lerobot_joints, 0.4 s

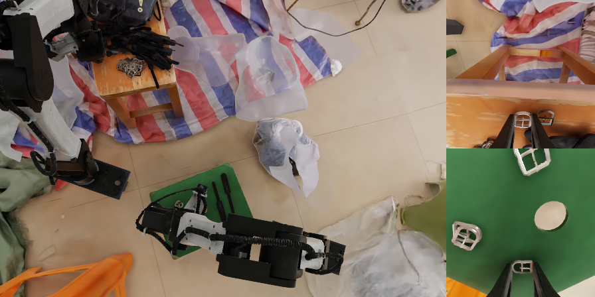R joints 98 123 60 -28 0 100, -44 11 294, 0 -2 -100, -4 -100 2, 22. L joints 18 108 69 -53 0 -108, 309 407 409, -3 -1 -100, 82 58 -2, 18. Camera -4 4 1239, 22 -2 -98, 32 -94 9
{"right_j1.pos": 97.8, "right_j2.pos": 123.2, "right_j3.pos": 60.1, "right_j4.pos": -28.0, "right_j5.pos": -0.3, "right_j6.pos": 100.2, "right_grip.pos": 24, "left_j1.pos": 17.7, "left_j2.pos": 107.8, "left_j3.pos": 69.2, "left_j4.pos": -52.7, "left_j5.pos": 0.0, "left_j6.pos": -107.6, "left_grip.pos": 19}

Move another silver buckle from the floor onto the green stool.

{"right_j1.pos": 97.8, "right_j2.pos": 123.2, "right_j3.pos": 60.1, "right_j4.pos": -28.0, "right_j5.pos": -0.3, "right_j6.pos": 100.2, "right_grip.pos": 0, "left_j1.pos": 17.8, "left_j2.pos": 107.9, "left_j3.pos": 69.2, "left_j4.pos": -52.2, "left_j5.pos": 0.0, "left_j6.pos": -107.5, "left_grip.pos": 0}
